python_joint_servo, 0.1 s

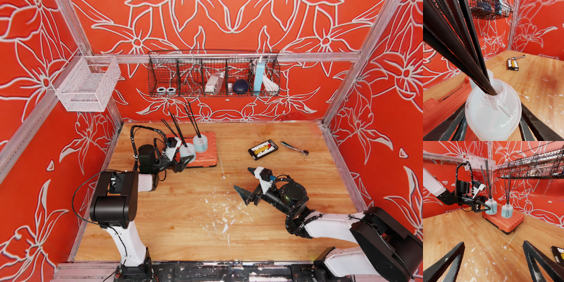R joints 35 80 18 60 -17 0, 281 -49 179, 63 78 -3, 78 -63 -1, 92. L joints 0 105 45 44 52 13, 438 176 136, 61 -77 -17, -79 -62 0, 68. Camera -130 69 877, 65 0 -76, 0 -100 0
right.servo_j([0.614, 1.391, 0.319, 1.046, -0.290, 0.002])
right.gripper.move(0.092)
left.servo_j([-0.002, 1.836, 0.789, 0.769, 0.907, 0.229])
left.gripper.move(0.068)

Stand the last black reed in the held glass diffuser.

right.gripper.move(0.093)
left.servo_j([0.064, 1.929, 0.897, 0.716, 0.942, 0.254])
left.gripper.move(0.058)
